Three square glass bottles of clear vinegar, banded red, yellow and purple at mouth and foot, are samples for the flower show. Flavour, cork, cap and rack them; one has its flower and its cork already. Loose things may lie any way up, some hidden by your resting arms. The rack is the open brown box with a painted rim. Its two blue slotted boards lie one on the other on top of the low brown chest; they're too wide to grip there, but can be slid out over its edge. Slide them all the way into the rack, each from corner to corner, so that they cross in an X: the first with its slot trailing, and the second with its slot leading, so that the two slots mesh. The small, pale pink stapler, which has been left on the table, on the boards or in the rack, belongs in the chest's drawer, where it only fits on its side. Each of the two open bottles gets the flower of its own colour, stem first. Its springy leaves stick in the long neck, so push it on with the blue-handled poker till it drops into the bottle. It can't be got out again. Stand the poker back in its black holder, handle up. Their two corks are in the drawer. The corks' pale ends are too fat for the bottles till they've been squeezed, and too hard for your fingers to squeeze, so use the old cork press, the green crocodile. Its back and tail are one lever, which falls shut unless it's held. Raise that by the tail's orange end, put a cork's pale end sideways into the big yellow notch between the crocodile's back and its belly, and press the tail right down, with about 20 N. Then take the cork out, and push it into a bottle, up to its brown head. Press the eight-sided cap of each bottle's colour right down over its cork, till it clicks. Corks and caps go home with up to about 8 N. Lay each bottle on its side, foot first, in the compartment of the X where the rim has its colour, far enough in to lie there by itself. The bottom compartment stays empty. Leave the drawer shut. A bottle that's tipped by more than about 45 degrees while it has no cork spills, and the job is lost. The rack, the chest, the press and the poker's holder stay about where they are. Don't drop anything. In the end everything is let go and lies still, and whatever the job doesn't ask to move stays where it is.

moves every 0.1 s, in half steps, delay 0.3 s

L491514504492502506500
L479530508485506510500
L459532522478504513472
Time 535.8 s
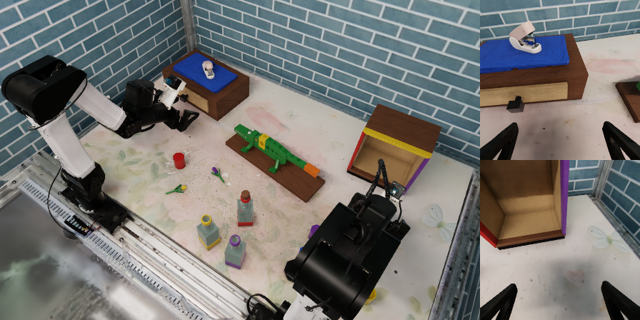C552 R589688349561545565572501431094 L457683442563540567571504430094

L445522539476502515472
L446506548478500513465
L450500548480500514479
L468502545485500510488
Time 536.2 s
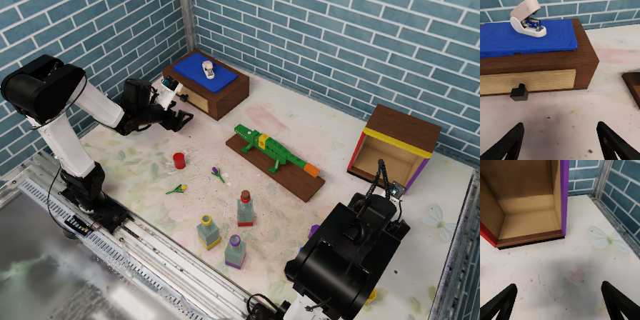C552 R589688349561545565572501431094 L451688444560548564572501431074

L482504544489498508500
L506512535492502506500
L519512530498504504500
L518506522
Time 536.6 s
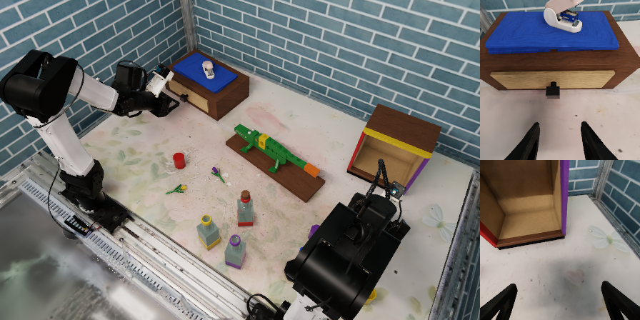C552 R589688349561545565572501431094 L443687455554557562576499435046

L510498515
L511486512507504500500
L510482515507504500500
L510482515507504500500
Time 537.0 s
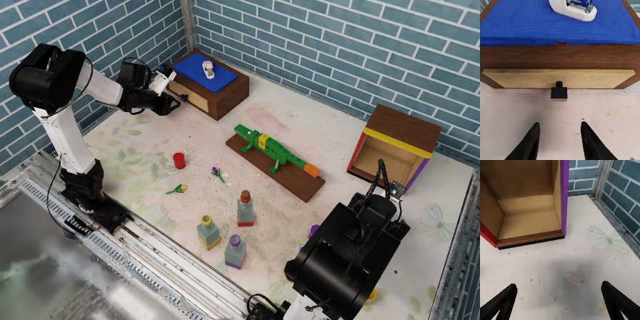C552 R589688349561545565572501431094 L443691457553561559576497435046

L510482515507504500500
L510486510507504500500
L506492505
L504496502
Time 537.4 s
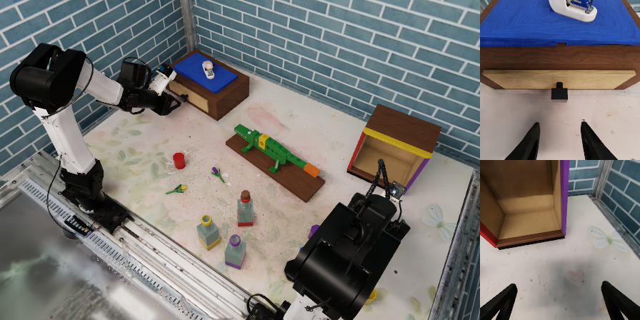C552 R589688349561545565572501431094 L444690458553560560576498435046

L504496502
L502496503
L501496502
L501496502
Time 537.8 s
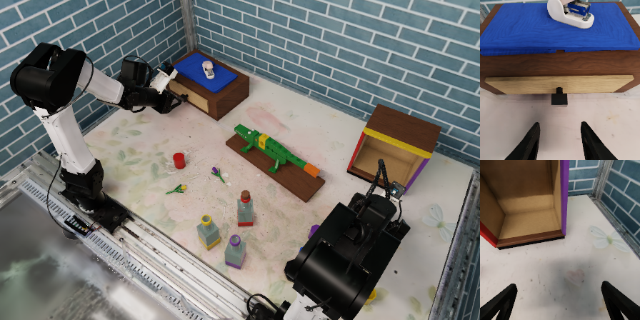C552 R589688349561545565572501431094 L444689458553559560575499434046

hold
hold
hold
hold
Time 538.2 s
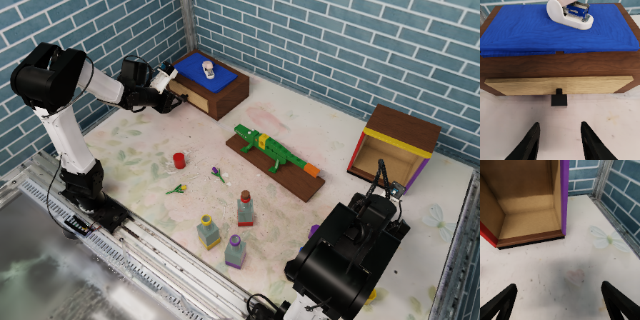C552 R589688349561545565572501431094 L445689459554559561575499434046

L504502509502498499500
L509504520503496498500
L517514527
L521520529
L520522528
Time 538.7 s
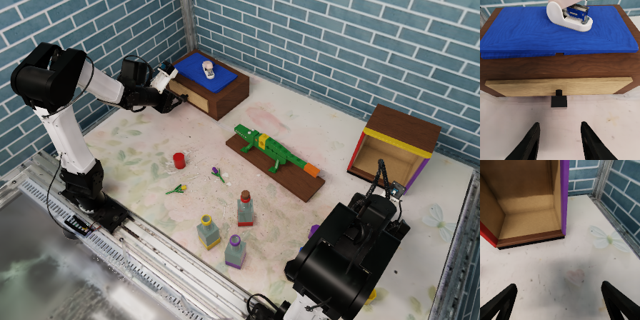C552 R589688349561545565572501431094 L445689459554558561575500434046

L517522527500494500500
L513520525500494500500
L511520522497494500500
L505514514497494500500
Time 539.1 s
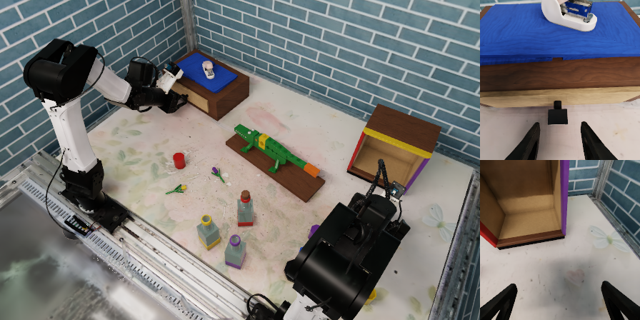C552 R589688349561545565572501431094 L449692463555558560574500433046

L500508507497494500500
L497504502
L497504502
L497504502
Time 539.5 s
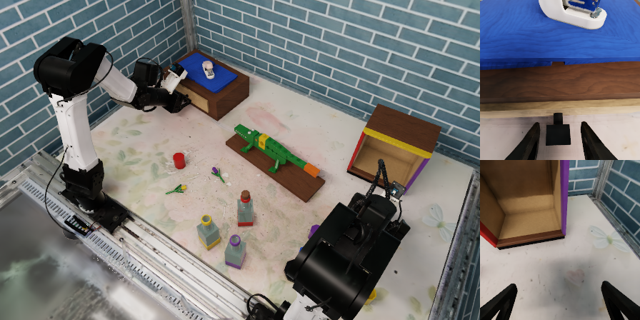C552 R589688349561545565572501431094 L451695466555558560574499433046

L497504502
L497504502
L498504501
hold
hold
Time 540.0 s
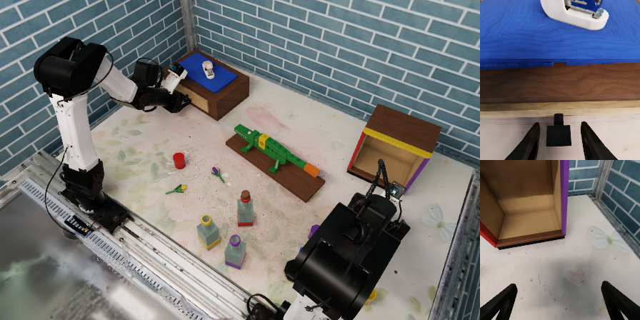C552 R589688349561545565572501431094 L451695466554558561575499434046

hold
L500500500501500502468
L500500500501500502468
L500500500500500500484
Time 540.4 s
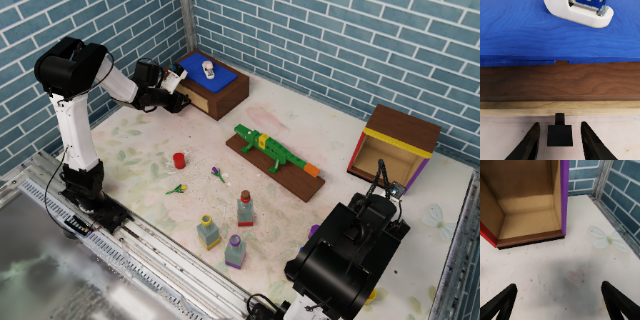C552 R589688349561545565572501431094 L451696466554558561576499435046

L502500499500502500493
L500500500500502500493
L502500499500502500493
L488498486
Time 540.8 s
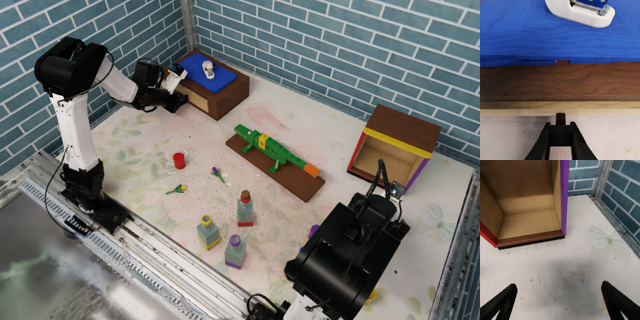C552 R589688349561545565572501431094 L450696466553558561576499435022

L476496473503504498490
L455498446
L439500418503506500490
L431500409500506503490
L432502411
L442502429498502501490
L452502443
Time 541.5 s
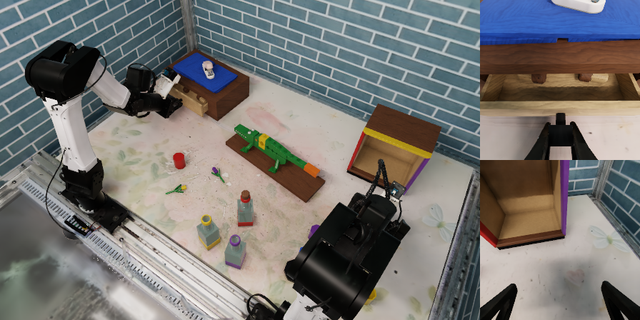C552 R589688349561545565572501431094 L444696459554557562576499435022

L470502465
L481502477
L488500484
L488502484
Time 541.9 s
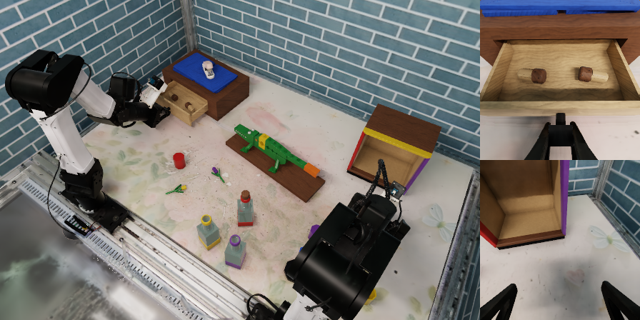C552 R589688349561545565572501431094 L436696450554558562576499435022

L488502484
L491500487
L494500492
L498500497
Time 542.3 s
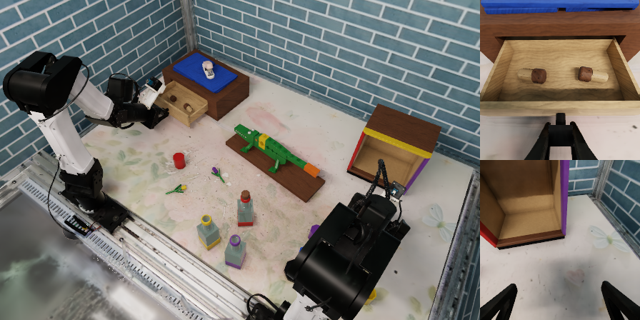C552 R589688349561545565572501431094 L435696449554558562576499435022

hold
hold
hold
L502500499498500501515
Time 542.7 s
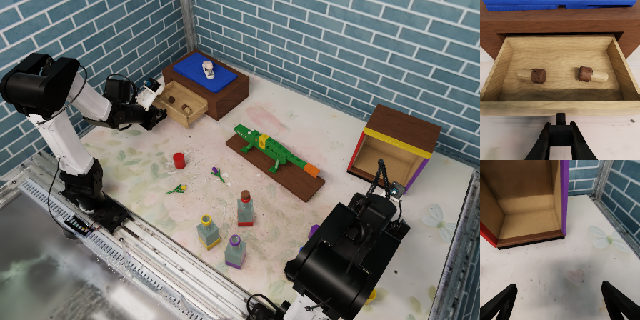C552 R589688349561545565572501431094 L434696448554558561576499435022

L502500499498500501515
L503500500500498500511
hold
hold
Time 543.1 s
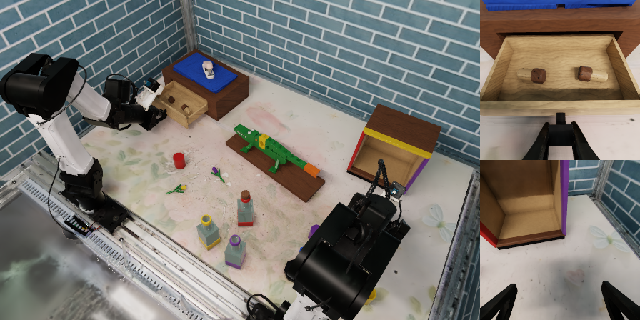C552 R589688349561545565572501431094 L434696447554558561575499434035

hold
L495500493496498501500
L491500480490500503500
L482488468488498504500
L477478460487498502500
L474474443485492503500
L474482425479488505500
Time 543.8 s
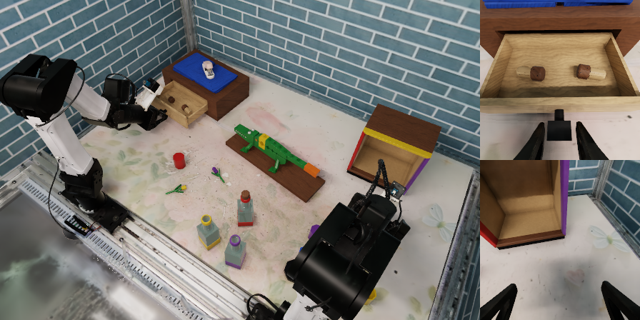C552 R589688349561545565572501431094 L434694446554560560575498434036

L491494384477482509500
L504508354476478512500
L522524337473488521500
L519534347472492533500
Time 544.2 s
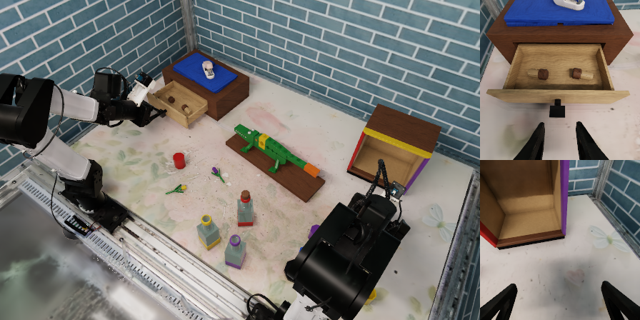C552 R589688349561545565572501431094 L431685440552558563578499437036

L513546363460502551500
L508544374454510562500
L508524387452518574500
L512514389452526578500
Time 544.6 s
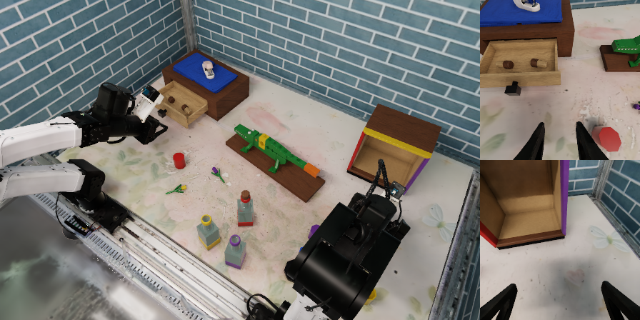C552 R589688349561545565572501431094 L442681415553563556573500431036

L510518390447532584500
L505520393447536587500
L505520408451532579500
L507520417455532571500
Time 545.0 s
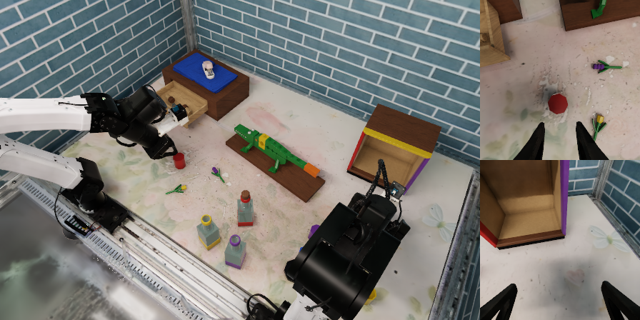C552 R589688349561545565572501431094 L451683396537588530557504418036

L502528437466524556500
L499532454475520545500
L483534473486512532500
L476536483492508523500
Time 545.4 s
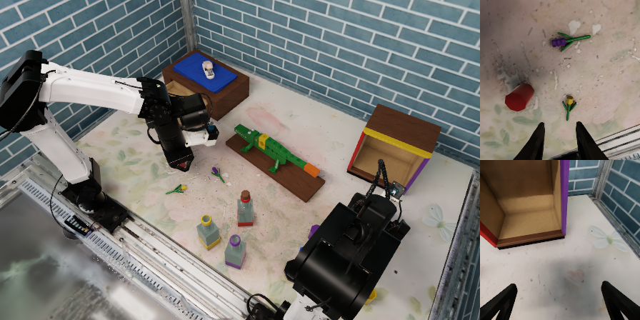C552 R589688349561545565572501431094 L460686385508600505540501408036

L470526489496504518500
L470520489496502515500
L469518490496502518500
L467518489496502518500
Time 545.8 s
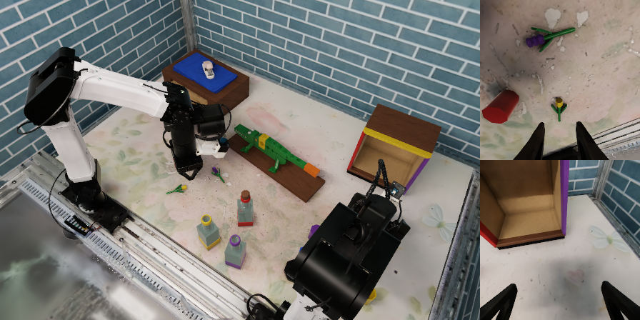C552 R589688349561545565572501431094 L463690381498600498535499406036

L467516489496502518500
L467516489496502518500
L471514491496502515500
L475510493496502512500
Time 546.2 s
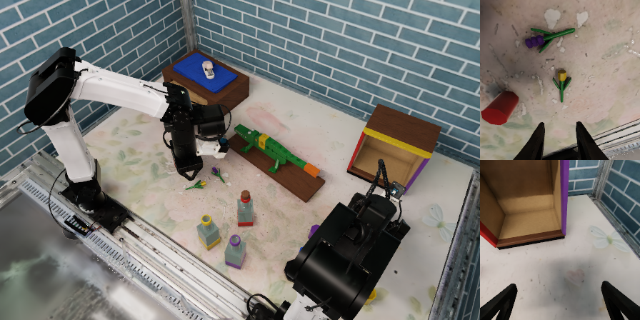C552 R589688349561545565572501431094 L463690381498600498534499406036

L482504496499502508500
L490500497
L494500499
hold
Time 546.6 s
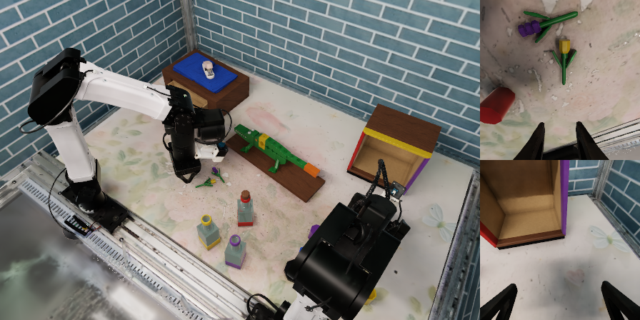C552 R589688349561545565572501431094 L460692380493600497534499406036

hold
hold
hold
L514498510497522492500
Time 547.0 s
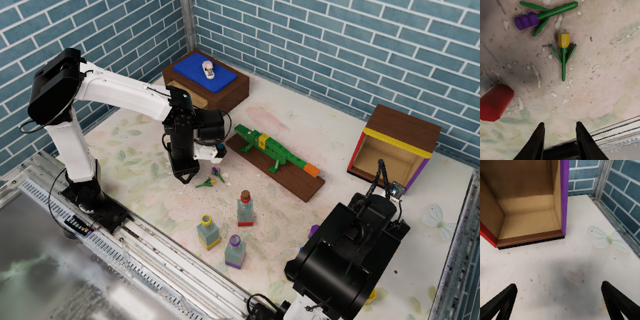C552 R589688349561545565572501431094 L459692380491600496533500406036

L529498516494544485500
L545492529489574471500
L563484544487596458500
L569474556483614446500
L577464560482626437500
L577462563484628433500
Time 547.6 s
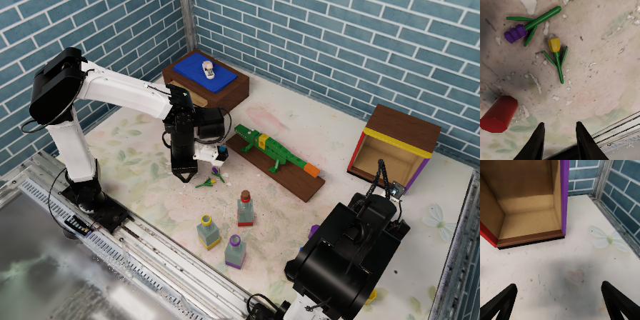C552 R589688349561545565572501431094 L461693383496600493507493400036

L574462563485628430500
L565472557488614435500
L558480550489600439500
L546492536491576453500
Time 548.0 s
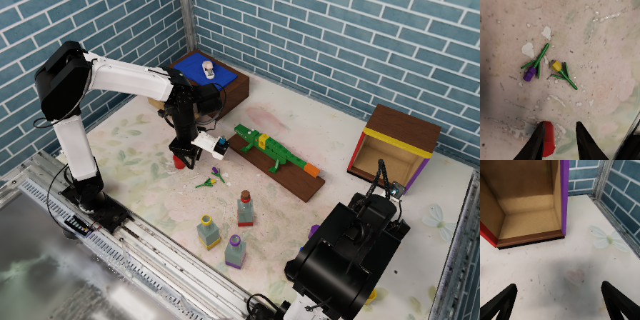C552 R589688349561545565572501431094 L467690392510598481459486410036

L537500528493556463500
L530506508494532475500
L525510494497514485500
L523502494496504488500
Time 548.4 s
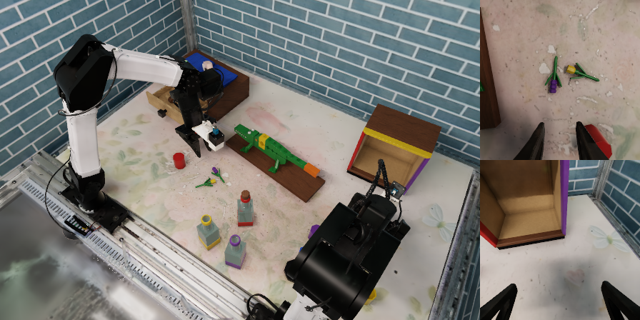C552 R589688349561545565572501431094 L473691401520593468422495437036

L520498498497500490500
L518496497496500491500
L517496496496500491500
L517496496496500491500
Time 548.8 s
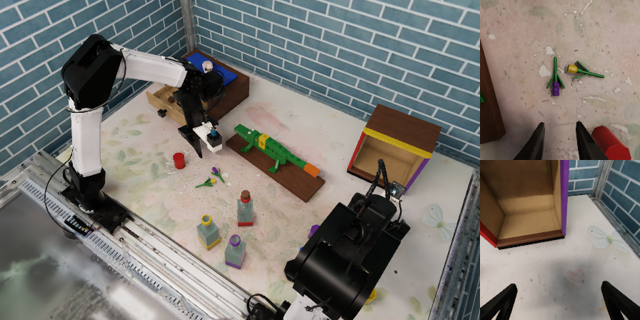C552 R589688349561545565572501431094 L474693401520591465417497444036

L517496496496500491500
L513496498497500492500
L510498497
L506498498
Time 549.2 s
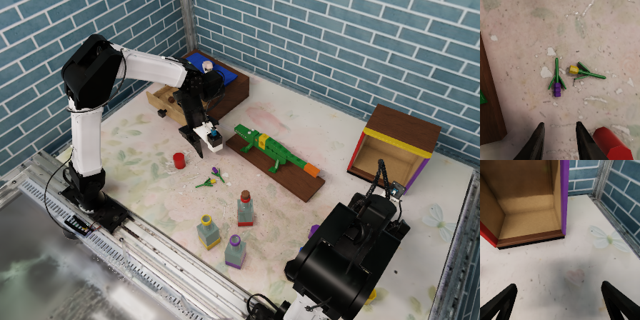C552 R589688349561545565572501431094 L475693401522591465417498444036

hold
hold
hold
hold
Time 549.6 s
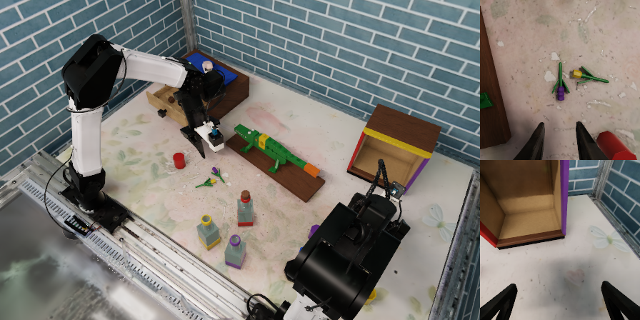C552 R589688349561545565572501431094 L476693401524590463417500444036

L507512500502498499500
L517526500505496497500
L519542492
L518550487
L516546488502496499500
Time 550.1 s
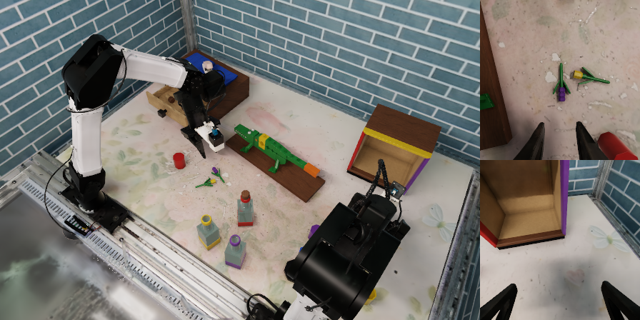C552 R589688349561545565572501431094 L477694400525590464417501445036

L514538492
L510532493500496500500
L506528491500498503500
L505518494
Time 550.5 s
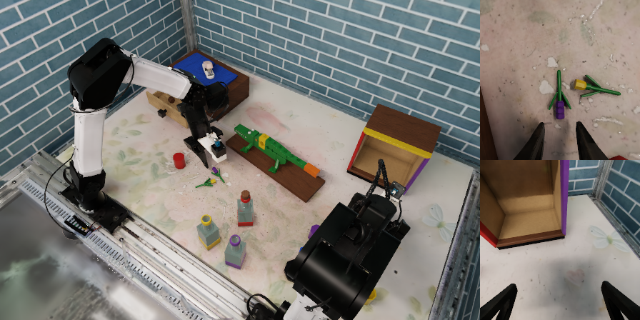C552 R589688349561545565572501431094 L478701397525590464416501445036

L503510498
hold
hold
hold
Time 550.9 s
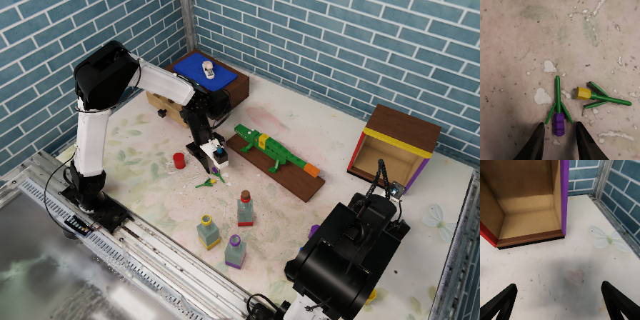C552 R589688349561545565572501431094 L479705395524590463416500446036

hold
hold
hold
hold
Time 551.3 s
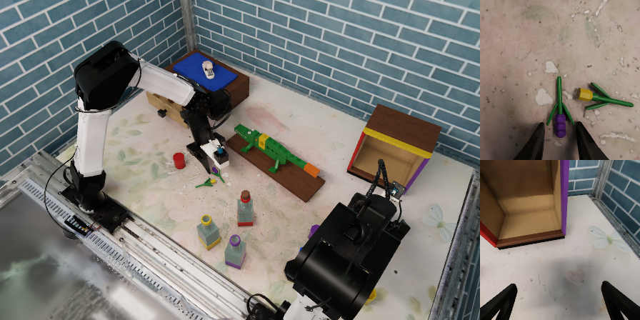C552 R589688349561545565572501431094 L479705395524590463416500445036

hold
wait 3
L497502502500500500472
L497502502500500500472
L494502499501500502486
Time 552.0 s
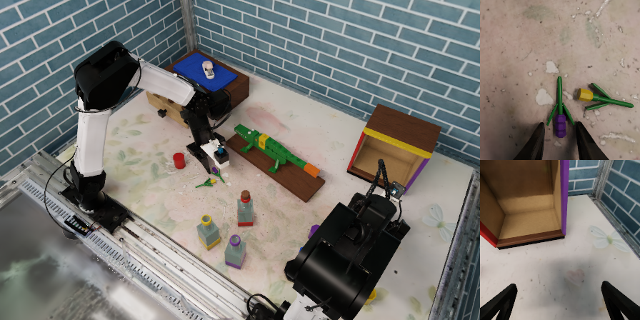C552 R589688349561545565572501431094 L479705395524590463417500445036

L495502496
L494502499
L493502500
L489490495498500504500
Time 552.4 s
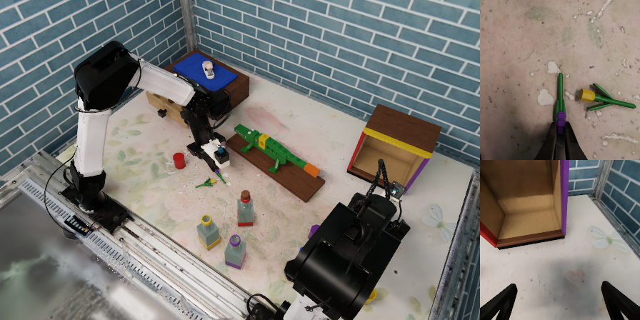C552 R589688349561545565572501431094 L480705396525590463417501445010

L483480490496500508500
L481464494500500510500
L480446500503500510500
L492416499525512504500
L508388501547524496500
L529362475567536487500
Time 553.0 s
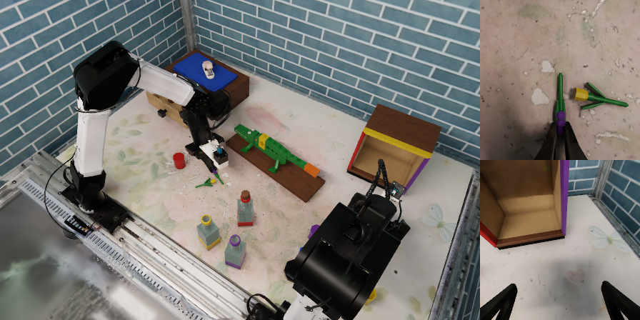C552 R589688349561545565572501431094 L476705394520590462417495445010

L538354453576544483500
L536362433579546483500
L534370427578542486500
L537378425580540485500
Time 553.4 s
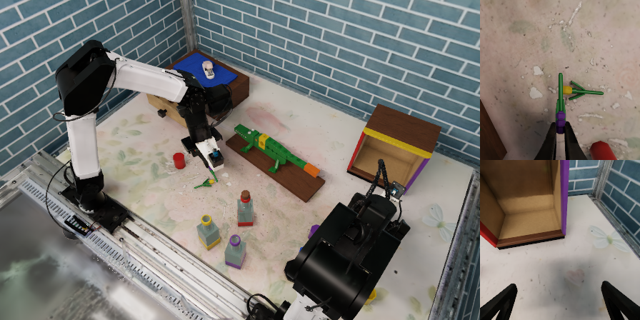C552 R589688349561545565572501431094 L477692390516597479410505456010

L543376423580540482500
L546378416580542478500
L546378413580542475500
L549386406581544472500
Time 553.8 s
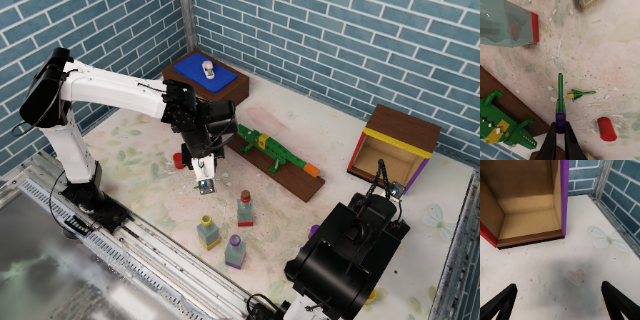C552 R589688349561545565572501431094 L480677372518598511402519492010

L551396402580546475500
L553412396581548476500
L557418391582550474500
L553432396576550473500
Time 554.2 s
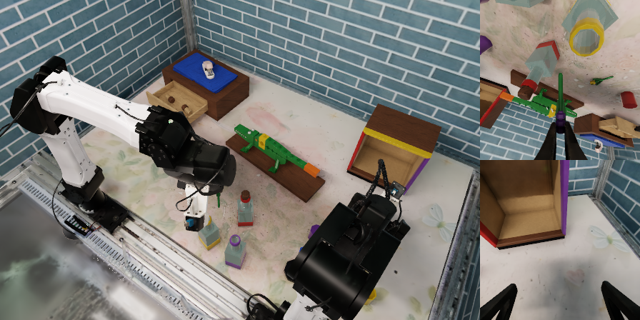C552 R589688349561545565572501431094 L486663349537584540409523536010

L550444401569548473500
L540462432554536476500
L536474450538528478500
L524482475522516482500
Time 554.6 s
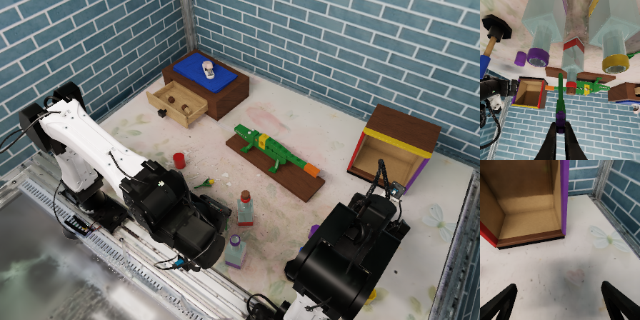C552 R589688349561545565572501431094 L491660329556564553427507568010

L513496494512506489500
L509490496505502489500
L510488493500502490500
L510488493500502493500
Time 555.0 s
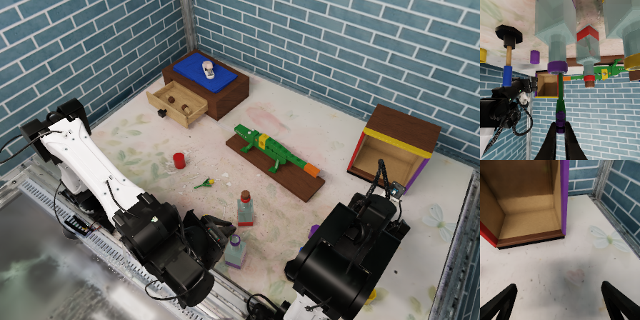C552 R589688349561545565572501431094 L493662325564554555435499576010

L508486494498502494500
L507486493
L507486493
L507486493
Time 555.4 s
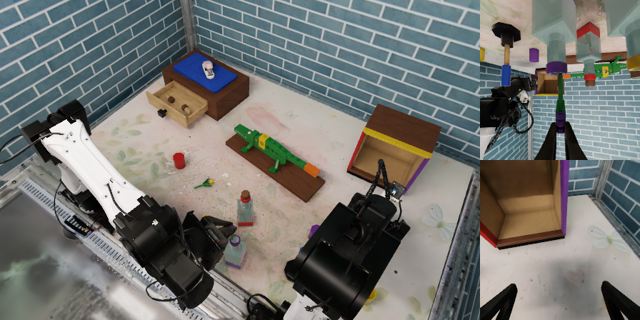C552 R589688349561545565572501431094 L493662325565551556435499576010

L505486494
L504486495
L504486495
L505488497
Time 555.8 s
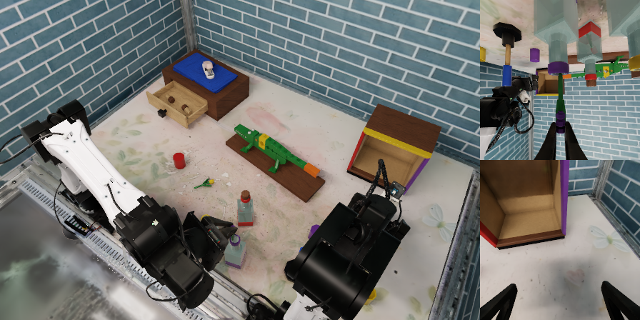C552 R589688349561545565572501431094 L494662324565551556436499577010

L503488498
L503488498
L502490499
L502492499
L500494500
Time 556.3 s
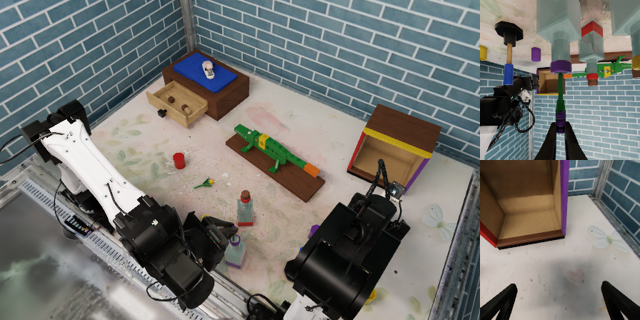C552 R589688349561545565572501431094 L494662324566551555436500577010

L498496501
L498496501
L500496503
L500496503
L500496503
L500496503
L500496503
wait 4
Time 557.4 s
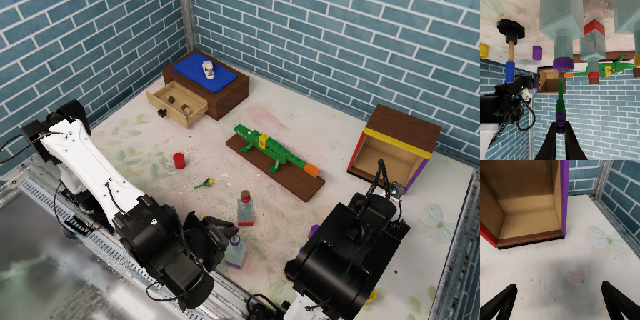C552 R589688349561545565572501431094 L494661324567551555436501577010

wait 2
L502500503502498496500
L505498504503498490500
L502502506506498491500
L499510508505500494500
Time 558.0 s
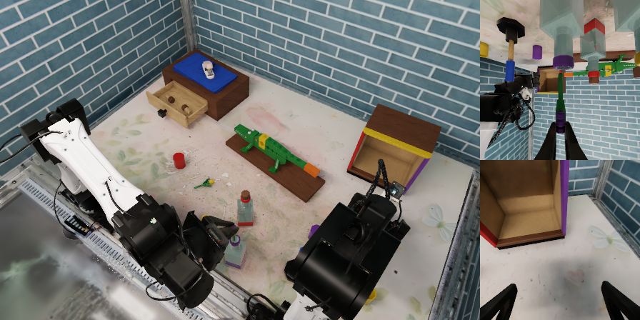C552 R589688349561545565572501431094 L494660324567550555436501577010

L496514508
L496514505
L498510501
L498510501
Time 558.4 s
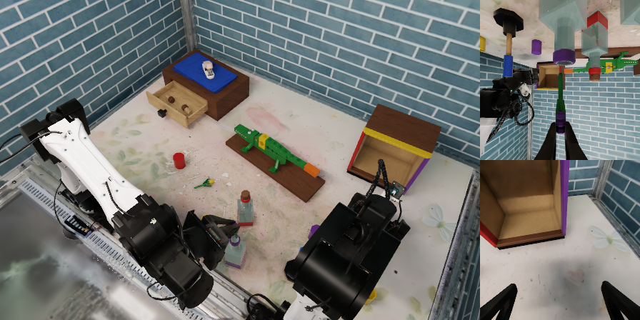C552 R589688349561545565572501431094 L495660325568547556435502576010

L497510502
L497510502
L498506501
hold
